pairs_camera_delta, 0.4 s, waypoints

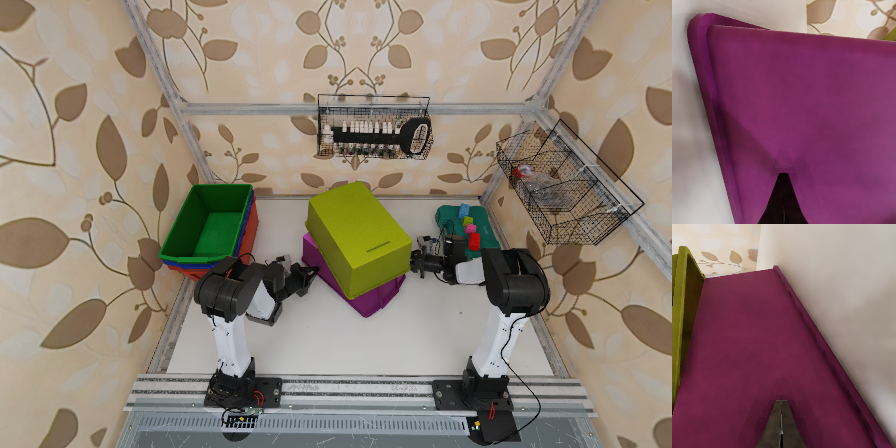R 217 118 975, -88 -10 46, 25 72 64, 0. L -68 154 962, 68 -35 65, 17 -78 -60, 0. Camera 888, -1 -65 -76

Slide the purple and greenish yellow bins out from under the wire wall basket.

R: position x=-39 y=+51 z=-42 rotation rx=+0.0 ry=-4.8 rz=-4.7 | L: position x=-16 y=-26 z=+20 rotation rx=+0.5 ry=+14.6 rz=+16.8
